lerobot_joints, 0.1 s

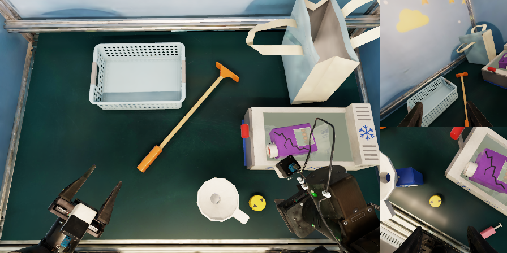R joints 28 56 68 -79 -1 -5, 177 -217 228, 34 18 -92, 53 -85 3, 56. L joints -33 20 30 -7 -1 21, 206 172 320, 85 -53 2, -49 -79 -36, 54. Camera 150 -1 853, 29 1 -96, 0 -100 -1
{"right_j1.pos": 27.6, "right_j2.pos": 56.1, "right_j3.pos": 68.2, "right_j4.pos": -79.4, "right_j5.pos": -0.7, "right_j6.pos": -5.1, "right_grip.pos": 61, "left_j1.pos": -33.2, "left_j2.pos": 20.3, "left_j3.pos": 29.7, "left_j4.pos": -7.3, "left_j5.pos": -1.4, "left_j6.pos": 20.6, "left_grip.pos": 59}

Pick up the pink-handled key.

{"right_j1.pos": 19.7, "right_j2.pos": 54.8, "right_j3.pos": 64.2, "right_j4.pos": -76.9, "right_j5.pos": 1.1, "right_j6.pos": -7.7, "right_grip.pos": 62, "left_j1.pos": -33.2, "left_j2.pos": 20.3, "left_j3.pos": 29.7, "left_j4.pos": -7.3, "left_j5.pos": -1.4, "left_j6.pos": 20.6, "left_grip.pos": 59}
